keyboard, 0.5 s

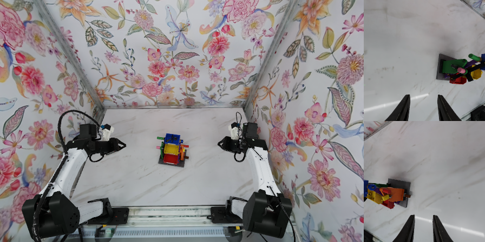R 213 712 422, -43 76 49, 87 49 0, 25. L -323 716 414, 46 75 46, 85 -53 1, 38. Camera 901, 0 77 64, 100 0 0

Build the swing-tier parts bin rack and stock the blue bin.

-
